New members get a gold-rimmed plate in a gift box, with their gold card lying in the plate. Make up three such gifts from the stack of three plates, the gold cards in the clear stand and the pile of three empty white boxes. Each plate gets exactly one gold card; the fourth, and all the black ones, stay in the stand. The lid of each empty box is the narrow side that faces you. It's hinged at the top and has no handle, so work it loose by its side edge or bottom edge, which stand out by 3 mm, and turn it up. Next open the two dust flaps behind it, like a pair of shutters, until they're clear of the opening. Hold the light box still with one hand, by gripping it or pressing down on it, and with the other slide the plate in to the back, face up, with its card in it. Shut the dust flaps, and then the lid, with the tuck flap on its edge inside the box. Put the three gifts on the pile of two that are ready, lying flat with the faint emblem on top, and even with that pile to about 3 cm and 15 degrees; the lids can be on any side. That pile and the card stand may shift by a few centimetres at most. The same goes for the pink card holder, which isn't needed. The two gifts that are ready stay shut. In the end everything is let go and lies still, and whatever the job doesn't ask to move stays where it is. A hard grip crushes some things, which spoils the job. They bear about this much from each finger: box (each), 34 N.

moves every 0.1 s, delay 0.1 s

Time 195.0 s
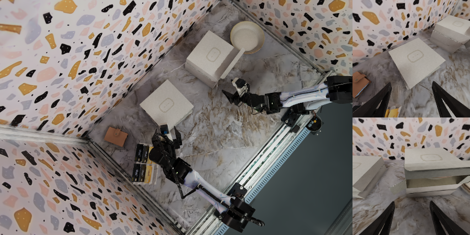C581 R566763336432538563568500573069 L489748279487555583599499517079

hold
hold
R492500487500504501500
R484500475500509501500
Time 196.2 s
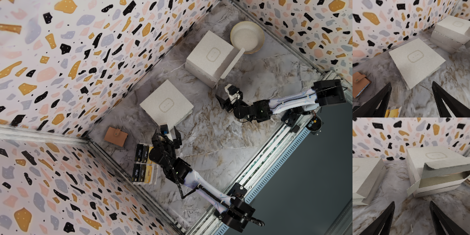C581 R557764331441538571577499564069 L489747279486554583599499517079

R478499517
R487499515
R497499514499497501500
R504498513499497501500
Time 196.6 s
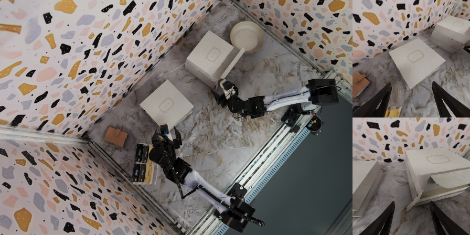C581 R553764336442538572577499563069 L489747279486554583599499517079

R508498513
R515497509
R519492505500497502500
R521490502500498502500
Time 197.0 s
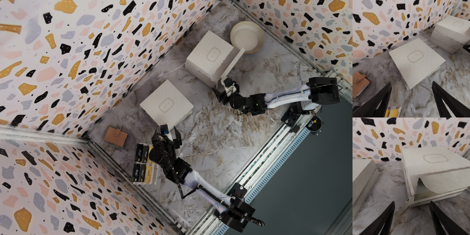C581 R556765338442539572577498564069 L489747279486554583599499517079

R522491501500498502500
R521493504
R521496506
R518498510
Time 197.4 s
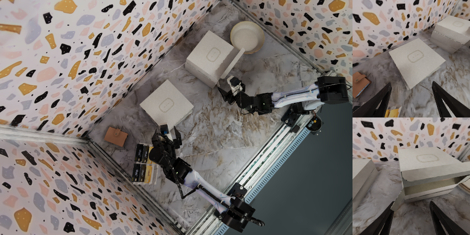C581 R563764339442539571577498564069 L489747279486554583599499517079

R516498513
R514499516
R511499517499498502500
R505499517499497502500
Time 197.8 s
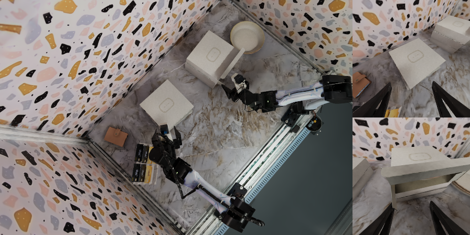C581 R568765343443539572578498563069 L489747279486554583599499517079

R501498516500497502500
R497497514500496502500
R496498512500496502500
R494500510500496501500
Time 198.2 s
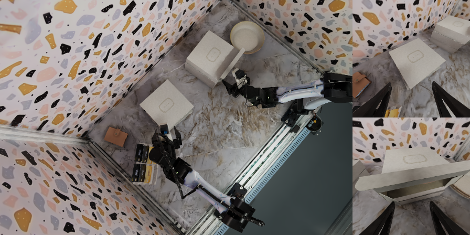C581 R568764349442539572578499563069 L489747279486554583599499517079

R492501508500497501500
R493501505500497501500
R493498503500497502500
R507492499500497503500
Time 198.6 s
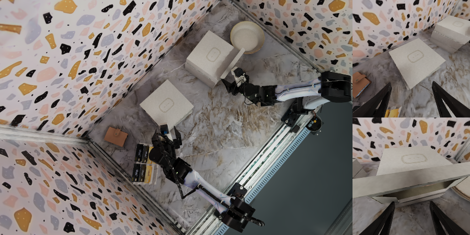C581 R567766350442540571577498564069 L489747279486554583599499517079

R521489496500497503500
R533486498499491501500
R537483502497486499500
R526489503497486497500
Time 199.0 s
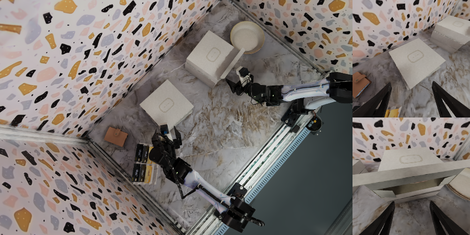C581 R575761350439538569575501566069 L489747279486554583599499517079

R521496501497483494500
R517505497497480491500
R520507498496480491500
R514505496497483494500
